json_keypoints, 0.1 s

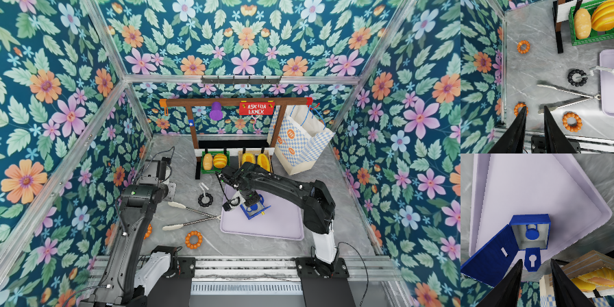R 249 -22 113, 14 -19 -97, 87 49 3, 44. L 226 320 246, 54 15 -83, -5 -98 -21, 26. Camera -127 72 901, 63 -1 -78, 0 -100 1
{"right": {"points": [231.5, 1.2, 229.6, 220.7, -37.6, 112.1, 276.9, -6.3, 114.2]}, "left": {"points": [160.6, 302.0, 344.9, 224.7, 298.2, 241.0, 227.0, 342.6, 250.7]}}

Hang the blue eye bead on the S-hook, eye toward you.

{"right": {"points": [228.8, -1.6, 228.3, 215.3, -44.9, 112.5, 271.6, -13.3, 112.2]}, "left": {"points": [165.2, 312.6, 352.2, 233.1, 293.7, 252.3, 236.8, 339.6, 256.9]}}
